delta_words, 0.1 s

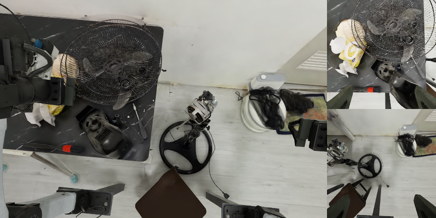R 383 508 109, 1 88 47, 100 2 -6, 92. L -286 502 220, 3 89 45, 99 3 -12, 92. Camera 820, 0 95 30, 100 0 0

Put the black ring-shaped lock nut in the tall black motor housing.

L right 16 down 10 away 26 tipnear 1 cw 4 tipleft 2
